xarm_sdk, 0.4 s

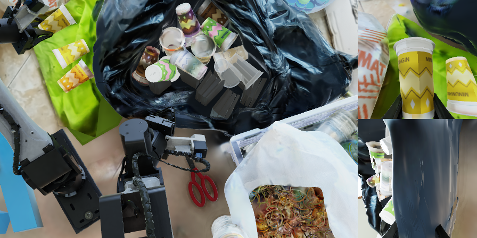R 259 216 101, 68 46 -58, -41 -41 -81, 34. L 121 588 79, 71 2 -70, -1 -100 -3, 37. Camera 147 2 1049, 13 20 -97, 84 -54 0
right.set_servo_cartesian([258.8, 215.9, 100.9, -125.3, -4.8, -52.3])
right.set_gripper_position(310)
left.set_servo_cartesian([121.0, 587.8, 78.8, -177.6, -45.6, -2.1])
left.set_gripper_position(338)

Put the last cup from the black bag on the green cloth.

right.set_servo_cartesian([258.9, 216.0, 101.2, -125.2, -4.7, -52.3])
right.set_gripper_position(282)
left.set_servo_cartesian([128.0, 583.8, 54.4, -181.3, -48.8, 1.1])
left.set_gripper_position(332)
